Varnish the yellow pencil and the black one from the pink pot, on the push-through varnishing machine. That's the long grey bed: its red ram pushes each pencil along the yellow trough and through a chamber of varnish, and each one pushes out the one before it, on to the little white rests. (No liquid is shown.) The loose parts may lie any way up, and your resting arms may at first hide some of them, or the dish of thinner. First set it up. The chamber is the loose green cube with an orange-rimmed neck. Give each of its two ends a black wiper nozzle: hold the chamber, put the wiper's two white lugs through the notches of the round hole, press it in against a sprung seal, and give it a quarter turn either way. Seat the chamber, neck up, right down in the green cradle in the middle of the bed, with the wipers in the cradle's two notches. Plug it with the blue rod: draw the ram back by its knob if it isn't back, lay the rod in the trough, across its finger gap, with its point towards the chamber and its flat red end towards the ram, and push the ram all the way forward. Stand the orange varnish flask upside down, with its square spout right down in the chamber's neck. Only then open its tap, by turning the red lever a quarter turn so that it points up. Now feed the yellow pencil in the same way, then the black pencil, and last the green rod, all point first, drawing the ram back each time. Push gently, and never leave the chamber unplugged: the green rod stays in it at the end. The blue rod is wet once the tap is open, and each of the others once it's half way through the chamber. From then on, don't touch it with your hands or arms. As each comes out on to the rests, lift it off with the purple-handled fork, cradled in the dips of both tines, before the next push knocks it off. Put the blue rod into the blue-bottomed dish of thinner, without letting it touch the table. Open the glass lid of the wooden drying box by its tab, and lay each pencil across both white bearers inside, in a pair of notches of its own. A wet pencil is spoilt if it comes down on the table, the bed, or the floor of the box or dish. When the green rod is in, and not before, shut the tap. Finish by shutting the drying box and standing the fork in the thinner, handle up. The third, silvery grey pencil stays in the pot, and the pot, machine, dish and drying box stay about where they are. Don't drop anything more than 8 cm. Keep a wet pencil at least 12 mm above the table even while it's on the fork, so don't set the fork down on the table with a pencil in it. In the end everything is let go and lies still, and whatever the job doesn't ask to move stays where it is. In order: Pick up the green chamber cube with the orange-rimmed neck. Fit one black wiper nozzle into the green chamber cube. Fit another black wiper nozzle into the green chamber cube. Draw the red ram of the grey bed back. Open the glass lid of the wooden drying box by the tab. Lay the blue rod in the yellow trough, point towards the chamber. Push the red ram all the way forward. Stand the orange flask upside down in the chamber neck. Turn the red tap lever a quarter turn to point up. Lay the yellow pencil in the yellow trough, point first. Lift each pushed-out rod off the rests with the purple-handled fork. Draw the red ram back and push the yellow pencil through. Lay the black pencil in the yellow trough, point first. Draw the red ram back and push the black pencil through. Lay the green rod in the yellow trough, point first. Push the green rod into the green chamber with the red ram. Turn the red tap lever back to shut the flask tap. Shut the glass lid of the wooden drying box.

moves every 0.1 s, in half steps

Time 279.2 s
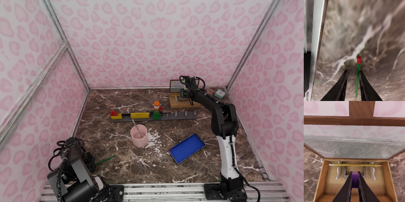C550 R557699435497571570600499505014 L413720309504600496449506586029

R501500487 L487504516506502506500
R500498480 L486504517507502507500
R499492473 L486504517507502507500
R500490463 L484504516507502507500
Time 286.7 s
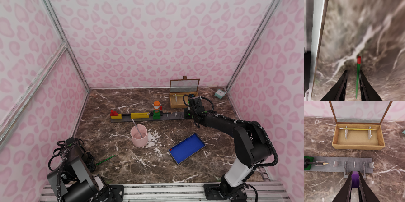C550 R557696392496572569600500506014 L413720309504600496449506586029

R501496504 L486504517507504507500
L487504516507504507500
L486504517507502507500
L484504516507502507500
L484504516507502507500
L484504516507502507500
L486504517507504507500
L486504517507504507500
L486504517507502507500
L484504516507502507500
L484504516507502507500
L484504516507502507472
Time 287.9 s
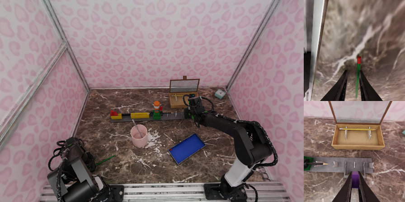C550 R557696392496572570600500506014 L413720309504600496449505586020

L486504517507502507472
L489504514506504506489
L486504514506502506500
L486504514506502506500
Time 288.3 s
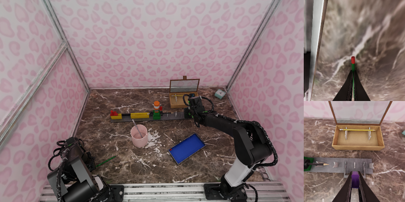C550 R557695392496571570600500506014 L413720309504600496449505586005

L486504514506502506500
L487504516506504506496
L487504516506504506496
L487504516506504506496
L486504514506502506496
L486504514506502506496
L486504514506502506496
L487504516506502506496
L487504516506502506496
L489496514506502506496
L489488511504502504496
L491468520507502504496
L493448530511502503496
L493432569525502503496
L494428602538504501496
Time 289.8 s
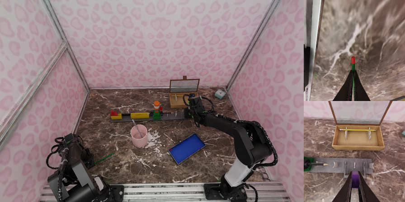C550 R557695392496571570600500506014 L412714314503600502450499587005

L504428634549508499496
L511428656559510497496
L524422671562516494496
L531416675565518492496
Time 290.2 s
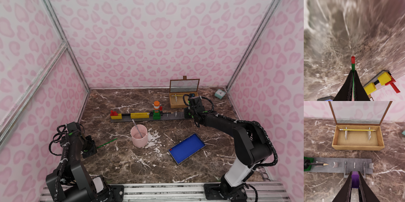C550 R557695392496571570600500506014 L415705334506597525456481588005

L547408671561522490496
L556402667559524489496
L571402658552528490496
L578404651548528492496
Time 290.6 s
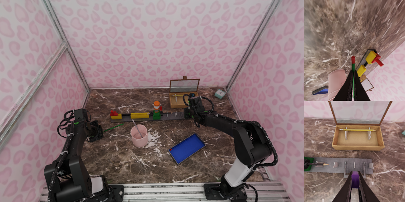C550 R557695392496571570600500506014 L426694356517588543467464587005

L582418647537526500496
L582430644530522507496
L576464644520514523496
L565494641511504537496
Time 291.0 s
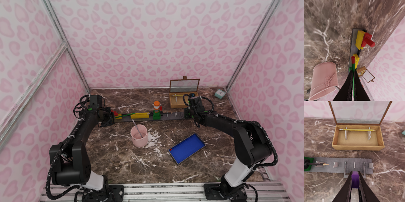C550 R557695392496572570600500506014 L440688373523585547480457588005

L556530627506498545496
L549550617504496547496
L531552588506494540496
L518544569510494530496
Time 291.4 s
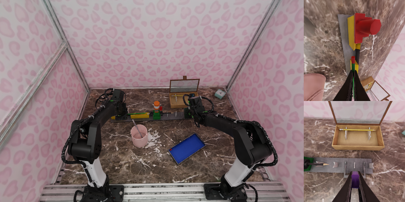C550 R557695392496572570600500506014 L453701388506592539494461592005

L503518551514494520496
L497498545517496511496
L497484542518496507496
L499480538516498504496
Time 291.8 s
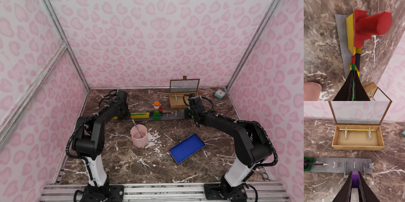C550 R557695392496572570600500506014 L452705390501592540495460592005

L500482534514500503496
L501482533514500503496
L503482531514500503496
L503482531514500503496
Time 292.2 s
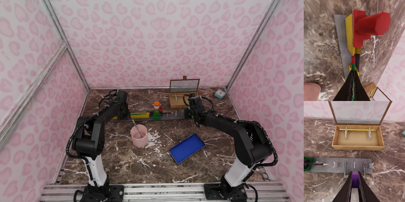C550 R557695392496572570600500506014 L452704390501591540494460591005

L501482530513500504496
L501482530513500504496
L501482530513500504496
L501482530511500503496
L503484528511500503496
L503482528511500503496
L503482528513500501496
L503482528513500501496
L503482528513500501496
L503482528511500503496
L503482528513500501496
L501484527511500503496
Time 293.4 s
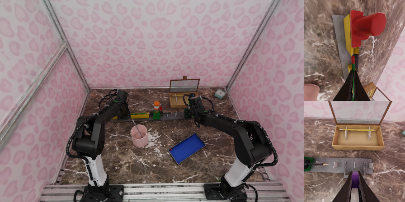C550 R557695392496572570600500506014 L452704391500591541494459591005

L501486524511500503496
L503486523508500503496
L501486521508500503496
L503486520508500503496
L501488518508500503496
L503488520508500503496
L501488518508500503496
L501488518508500503496
L501488518508500503496
L501492518508500503496
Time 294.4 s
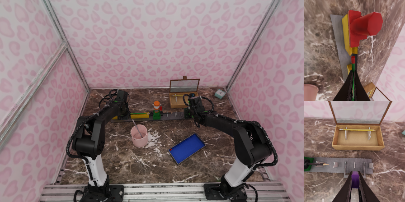C550 R557695392496572570600500506014 L452704391500591542494458590005

L503496520508500503496
L501508518507500501496
L500520514
L499528513
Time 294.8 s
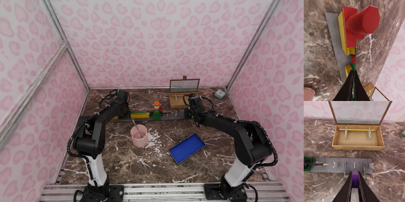C550 R557695392496572570600500506014 L453705393500590544495456590005

L497532508
L497526506
L497518506
L497510506
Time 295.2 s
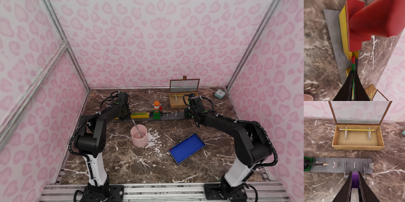C550 R557695392496572570600500506014 L453708393500590544495456589005

L497508506
L497508503
L497508503
L496508501
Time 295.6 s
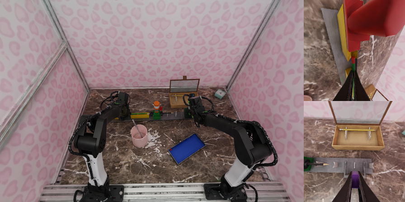C550 R557695392496572570600500506014 L453708394500589545494455589005

L496508501
L496508501
L496508501
L496508501
L496508501
L496508501
L496506501
L497504500
hold
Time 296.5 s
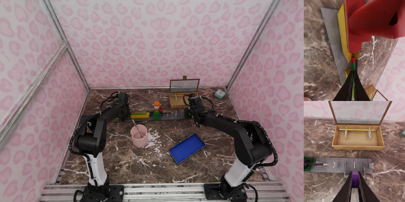C550 R557695392496572570600500506014 L453709394500589545494455589005

hold
L497502500501500499521
L499502501501500499521
L499500501501500499516
L501496501
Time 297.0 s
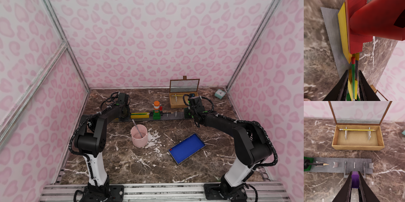C550 R557695392496572570600500506014 L452710394500589545494455589024

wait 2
L501490496
L503484492
L503466483499506501500
L499446473499512504500
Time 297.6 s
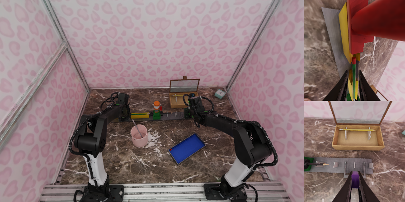C550 R557695392496572570600500506014 L452710393500590545495455589025

L486428466499534518518
L477412463500556528518
L466416463501580541509
L455426466499596549500
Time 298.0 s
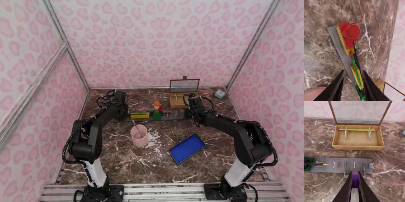C550 R557695392496572570600500506014 L450701389499589545517456588042

L452438472500604554500
L455448475500608557500
L459454484503610557500
L459458490503610557500
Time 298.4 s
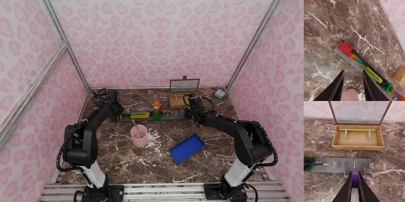C550 R557695392496572570600500506014 L441694387496589545570470565042

L458468497503608557500
L459472501504606555500
L463476506506590548500
L469480508506576540500
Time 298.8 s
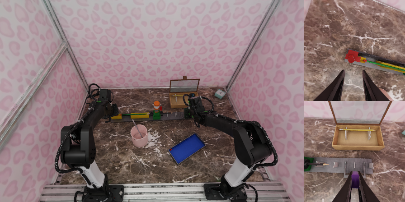C550 R557695392496572570600500506014 L434694386494589545596493527042

L480482508507554527500
L489482511507538516500
L497482508507524507500
L503482508507516501500
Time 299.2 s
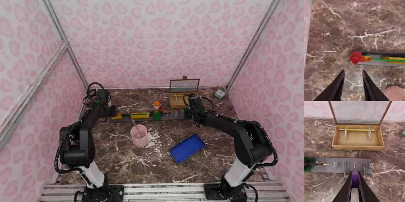C550 R557695392496572570600500506014 L431694386494589546599502510042

L503482508507510499500
L504482510507508499500
L503482508507506499500
L503482508507504499500
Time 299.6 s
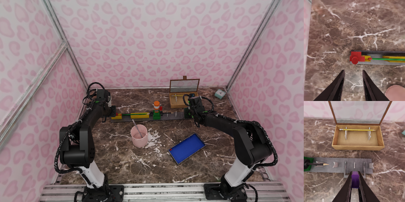C550 R557695392496572570600500506014 L431694386494589546600503508042

L503482508508504497500
L503482508507504496500
L503482508507504496500
L504482507506504497500
L504482507506504497500
L504482507506504497500
L504482507506504497500
L504482507506504497500
L504482507506504497500
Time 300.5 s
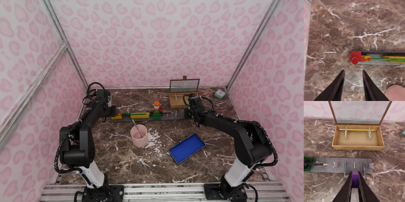C550 R557695392496572570600500506014 L431694387494588546600502508042

L504482507506504497500
L501482507507502499500
L501482507507502499500
L499482507507500499500
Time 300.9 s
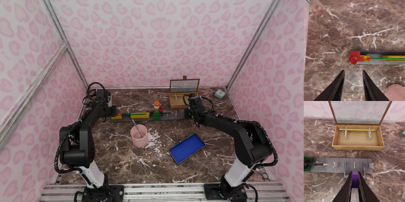C550 R557695392496572570600500506014 L432694387495588546600502507042

L499482507507500499500
L499482507506500500500
L500482506506500500500
L500482506506500500500
L500482506506500500500
L500482506506500500500
L500482506506500500500
L500482506506500500500
L500488508
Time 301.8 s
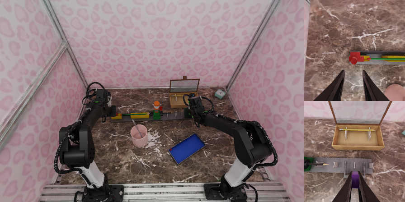C550 R557695392496572570600500506014 L432694387496588547600501507042

L500494511
L500508517
L500520523
L499534527
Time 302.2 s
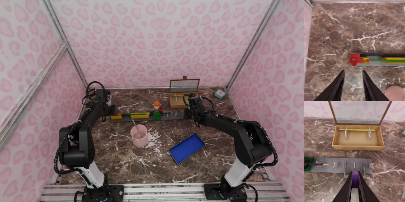C550 R557695392496572570600500506014 L432693388496587550600501507042

L499550530
L500558528
L499556527
L499544521
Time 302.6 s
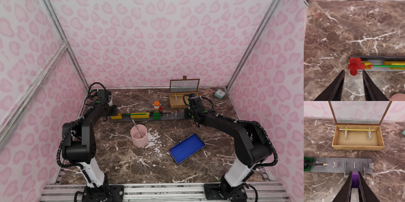C550 R557695392496572570600500506014 L432698392496587549600501507042

L500534517
L500526511
L500524508
L500526506
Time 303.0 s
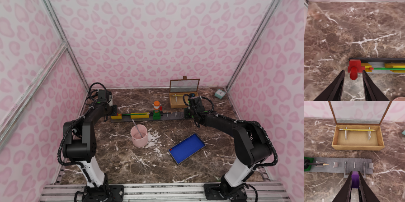C550 R557695392496572570600500506014 L431699393496586551600501507042

L501526504
L500526503
L500526503
L500528503
L500526503
L500526503
L500526503
L500526503
L500526503
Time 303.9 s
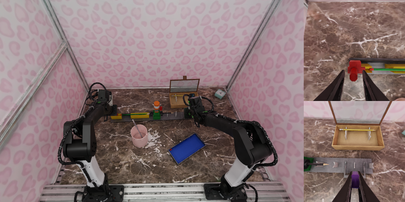C550 R557695392496572570600500506014 L431700393496586550600501507042

L501524501
L500514500
hold
hold
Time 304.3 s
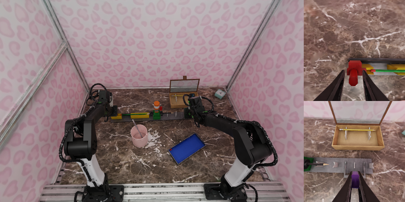C550 R557695392496572570600500506014 L431702394496587549600501507042

hold
hold
L506500500501500499486
L513502501500500500486
L517502500500500500492
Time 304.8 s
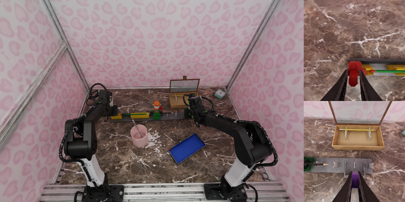C550 R557695392496572570600500506014 L432702394496587549600501507029

L521502499
L524502499
L525502500
L524504499
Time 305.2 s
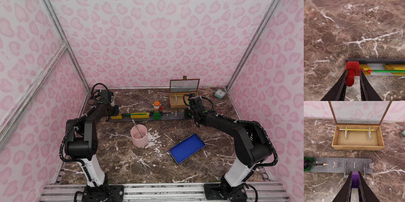C550 R557695392496572570600500506014 L434702394496587549600501506029

L527504499
L530504499
L531504500
L530504499
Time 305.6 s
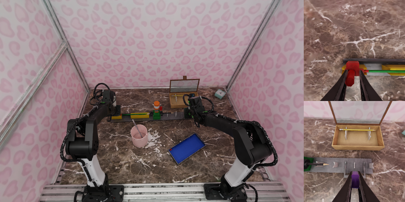C550 R557695392496572570600500506014 L436702394495587550600502506029

L530504499
L530504499
L527504499
L527504499
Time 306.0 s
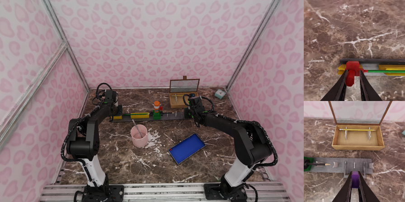C550 R557695392496572570600500506014 L439702394495587550600502507029

L528504500
L530504499
L531504500
L531504500
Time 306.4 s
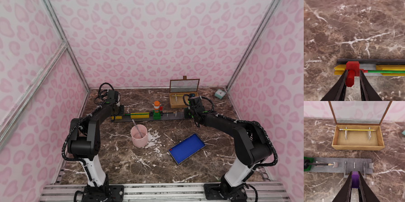C550 R557695392496572570600500506014 L442702395495587550600502507029

L530504499
L531502497
L531502497
L531502497
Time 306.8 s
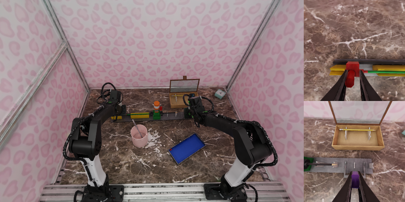C550 R557695392496572570600500506014 L445702395495587550600502506029

L531502497
L530504499
L528502497
L528502497
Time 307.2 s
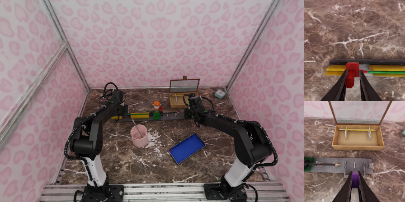C550 R557695392496572570600500506014 L448702395495587550600502506029

L528502497
L528502497
L530502496
L530504496
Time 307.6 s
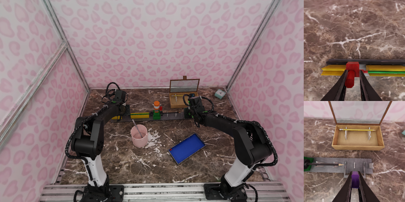C550 R557695392496572570600500506014 L451702395496587550600501506029

L530504496
L530504496
L530504496
L530504496
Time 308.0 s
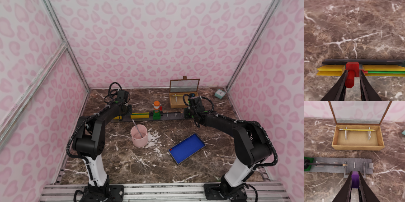C550 R557695392496572570600500506014 L454702396496586550600501506029

L530504496
L530504496
L527504496
L527504496
